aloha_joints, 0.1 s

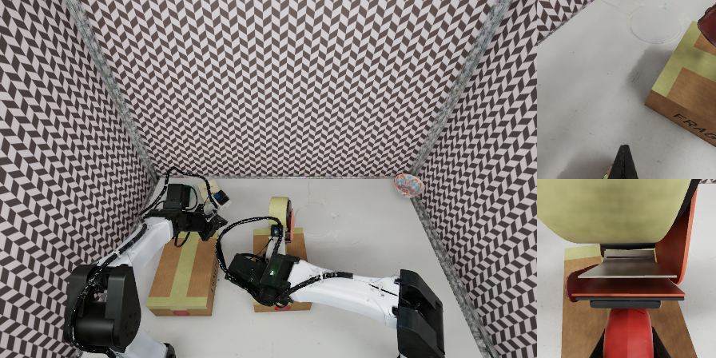R joints 68 107 88 -57 50 67, 264 15 174, 76 -13 -64, -12 -99 6, 27. L joints -2 92 65 -28 36 42, 391 194 154, 44 -60 -67, -82 -58 -1, 0. Camera -91 28 856, 70 3 -72, 2 -100 -1
[-0.038, 1.599, 1.135, -0.496, 0.620, 0.729, 0.00, 1.192, 1.868, 1.543, -0.990, 0.864, 1.170, 0.29]

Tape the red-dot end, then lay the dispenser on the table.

[-0.038, 1.599, 1.135, -0.496, 0.620, 0.729, 0.01, 1.202, 1.599, 1.388, -0.720, 0.718, 0.734, 0.00]
